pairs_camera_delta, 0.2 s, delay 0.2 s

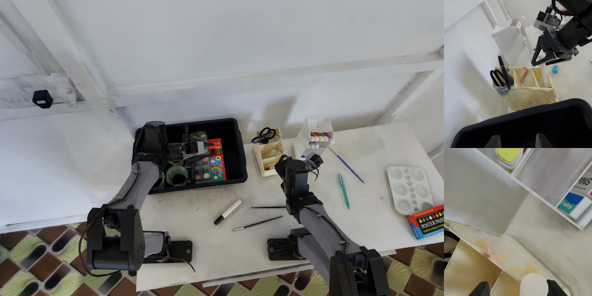R 245 51 891, 12 -49 86, 60 73 33, 46. L -38 6 783, 96 -7 26, 10 99 -11, 29. Camera 900, -2 -49 -87

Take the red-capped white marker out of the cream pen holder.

R: position x=+0 y=+2 z=+2 rotation rx=-0.4 ry=+0.0 rz=-0.3 grip=-4 | L: position x=+0 y=+0 z=+0 rotation rx=-0.1 ry=+0.0 rz=+0.0
